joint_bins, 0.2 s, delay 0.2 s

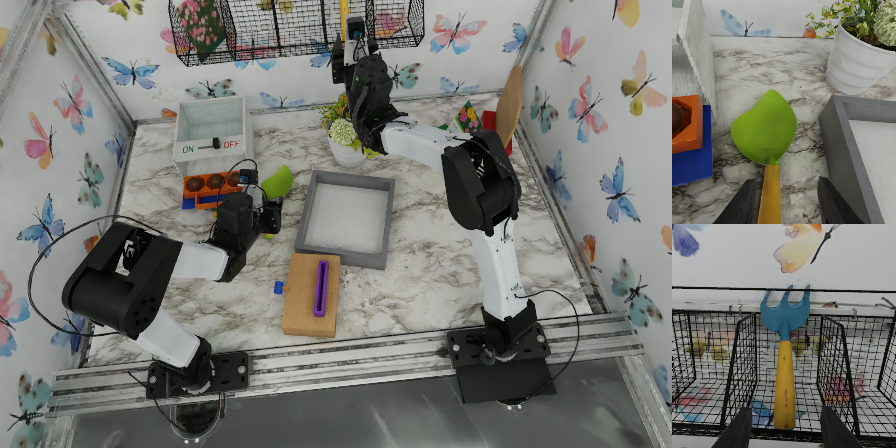R joints 28 126 98 40 26 -8, 592 -69 335, 98 2 19, 2 -100 3, 49. L joints -26 92 25 40 -4 -13, 360 147 90, 84 -32 -44, -28 -95 15, 44. Camera -170 22 860, 51 -3 -86, -9 -100 -3

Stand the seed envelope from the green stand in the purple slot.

115 102 116 81 104 134 134 128 128 128 128 128 128 122
